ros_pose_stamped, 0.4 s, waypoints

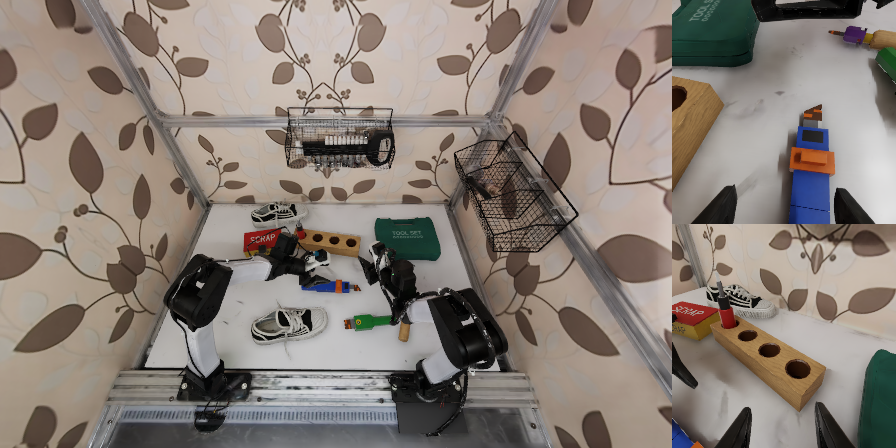R 370 -147 137, 83 52 -20, 53 -85 0, 43. L 338 -8 81, 10 -83 -54, -100 -8 -5, 62. Camera -123 -57 912, 63 1 -77, 1 -100 -1
right_pose: {position: {x: 0.3703, y: -0.1473, z: 0.1372}, orientation: {x: -0.745, y: -0.215, z: -0.607, w: 0.175}}
right_gripper: {position: 0.0430}
left_pose: {position: {x: 0.3378, y: -0.0076, z: 0.0807}, orientation: {x: 0.637, y: -0.605, z: 0.367, w: 0.307}}
left_gripper: {position: 0.0620}

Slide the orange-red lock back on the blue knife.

right_pose: {position: {x: 0.3702, y: -0.1473, z: 0.1375}, orientation: {x: -0.746, y: -0.214, z: -0.607, w: 0.173}}
right_gripper: {position: 0.0427}
left_pose: {position: {x: 0.3208, y: -0.0188, z: 0.0747}, orientation: {x: 0.616, y: -0.638, z: 0.320, w: 0.334}}
left_gripper: {position: 0.0628}
